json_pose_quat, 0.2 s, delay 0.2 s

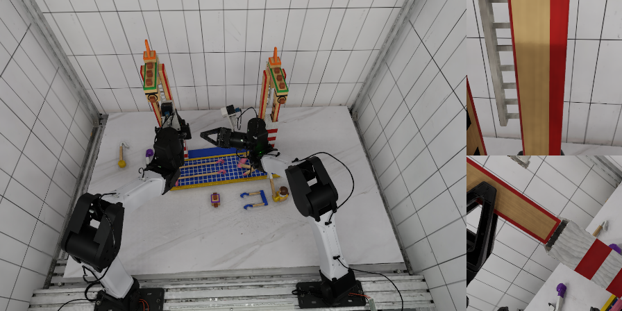R 484 71 183, 20 98 2, 57 -10 -82, 53. L 513 169 268, 99 10 0, 10 -99 1, 15. Camera -99 -2 933, 55 -2 -83, -4 -100 0
{"right": {"position": [0.484, 0.071, 0.183], "rotation": [0.655, -0.686, -0.142, -0.283], "gripper": 0.053}, "left": {"position": [0.513, 0.169, 0.268], "rotation": [0.034, -0.707, -0.038, -0.705], "gripper": 0.015}}

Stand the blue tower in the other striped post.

{"left": {"position": [0.513, 0.168, 0.258], "rotation": [0.037, -0.706, -0.035, -0.706], "gripper": 0.000}}
